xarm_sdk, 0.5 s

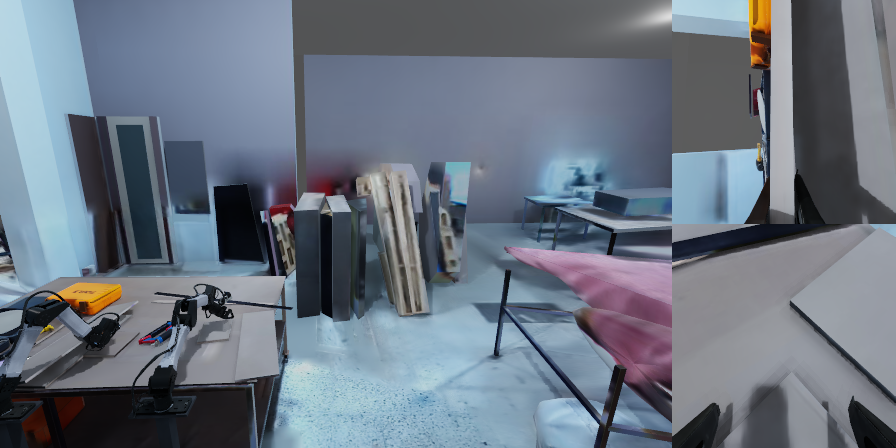R 650 -368 55, 57 -39 -72, -55 -83 1, 91. L 453 291 71, 58 79 -21, -5 -21 -98, 13. Camera -1054 -956 1041, 97 -4 -24, -4 -100 0
right.set_servo_cartesian([650.3, -367.8, 55.1, 178.8, -43.7, -32.6])
right.set_gripper_position(838)
left.set_servo_cartesian([452.6, 291.1, 71.1, -101.9, -4.6, -35.2])
left.set_gripper_position(121)

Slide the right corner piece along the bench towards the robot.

right.set_servo_cartesian([654.7, -376.4, 27.1, 178.9, -44.7, -36.5])
right.set_gripper_position(844)
left.set_servo_cartesian([451.7, 291.2, 75.7, -101.2, -5.2, -34.7])
left.set_gripper_position(0)
